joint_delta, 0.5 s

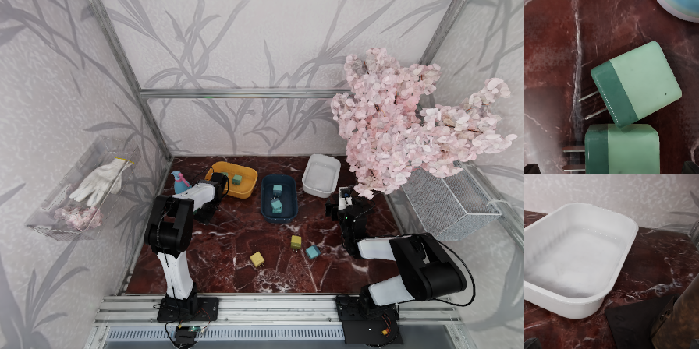R joints 12 86 19 50 17 -7, 378 -278 118, 95 -11 -28, -6 -98 20, 93. L joints -11 110 70 -45 -25 -82, 362 306 37, 15 40 -90, 95 -31 1, 87. Camera -113 56 879, 64 0 -77, 0 -100 0

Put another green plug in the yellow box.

L510527499517498505501
